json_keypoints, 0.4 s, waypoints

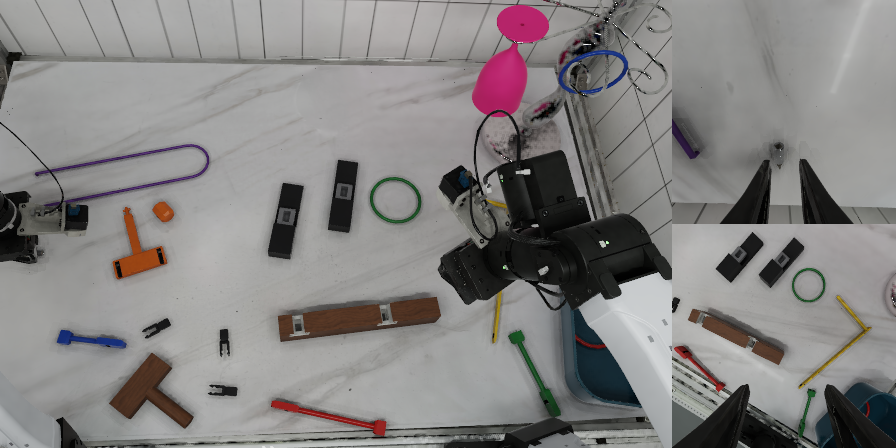R 254 -211 203, 34 21 -92, 53 -85 1, 72. L 338 435 32, -4 -2 -100, -98 -18 4, 27. Camera 0 11 849, 42 -7 -90, -3 -100 6
{"right": {"points": [213.7, -236.2, 313.0, 229.7, -172.7, 202.5, 278.6, -250.0, 203.1]}, "left": {"points": [343.2, 437.1, 152.2, 315.3, 430.7, 33.2, 361.6, 439.1, 31.3]}}

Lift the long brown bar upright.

{"right": {"points": [215.3, -220.9, 270.5, 213.5, -152.8, 164.5, 277.6, -195.3, 164.0]}, "left": {"points": [343.2, 435.6, 190.9, 319.4, 431.9, 71.0, 366.3, 439.9, 70.9]}}
